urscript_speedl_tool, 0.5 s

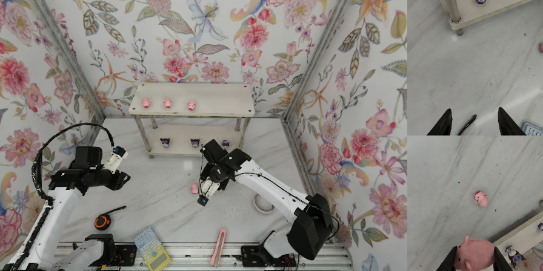R 20 718 359, -29 94 20, -84 -35 41, 40. L -323 699 375, 25 83 50, 90 -1 -43, 55. Camera 876, 0 77 64, 100 0 0

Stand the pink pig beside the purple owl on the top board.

speedl(in_tool([-0.056, 0.092, -0.099, -0.29, 0.24, 0.59]), a=5) # right
rq_move(156) # right
speedl(in_tool([0.000, 0.000, 0.000, 0.00, 0.00, 0.00]), a=5) # left
rq_move(104) # left
